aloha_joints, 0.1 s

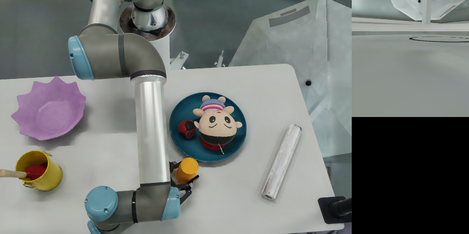R joints 119 -166 -29 -153 149 10, 545 407 46, -86 50 -11, -50 -86 0, 60. Camera 792 470 887, -42 -18 -89, -41 91 1
[2.078, -2.905, -0.510, -2.668, 2.602, 0.174, 0.69]

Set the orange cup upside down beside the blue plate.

[2.079, -2.911, -0.511, -2.661, 2.603, 0.174, 0.92]
